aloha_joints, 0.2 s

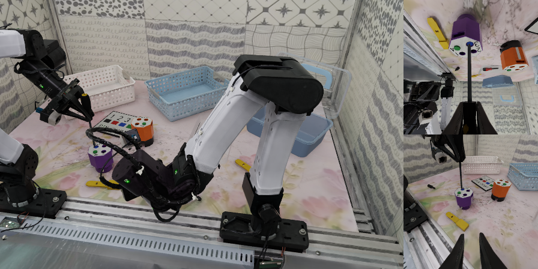R joints 108 83 26 20 61 33, 48 22 123, 70 64 -32, 67 -74 0, 22. L joints -3 67 54 -74 42 -95, 176 184 179, 0 -68 -74, 100 0 -1, 19. Camera -486 -237 638, 80 13 -59, 16 -99 0
[-0.059, 1.166, 0.949, -1.287, 0.728, -1.650, 0.20, 1.892, 1.452, 0.458, 0.352, 1.057, 0.573, 0.24]

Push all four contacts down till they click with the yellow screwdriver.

[-0.054, 1.160, 0.966, -1.309, 0.755, -1.645, 0.04, 1.892, 1.452, 0.458, 0.352, 1.057, 0.573, 0.24]
